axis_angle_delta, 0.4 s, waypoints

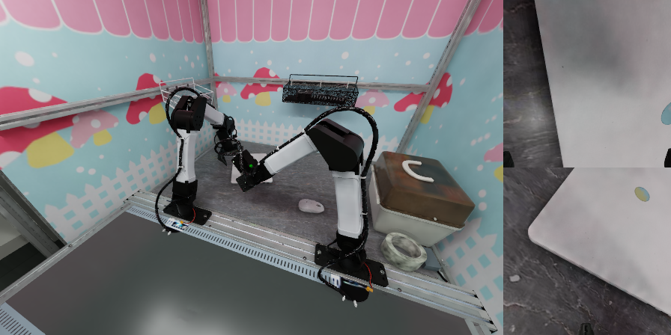R 208 118 68, 65 41 -65, 71 -63 31, 0. L 381 268 48, 13 -28 -95, 35 -89 31, 100. Camera -395 -131 554, 79 30 -54, 36 -93 0

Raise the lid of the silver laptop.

right position: -0.3 2.2 -0.4; rotation: -0.05 -0.41 0.91 3.3
left position: -0.4 0.0 -1.0; rotation: -0.35 0.88 0.33 2.0
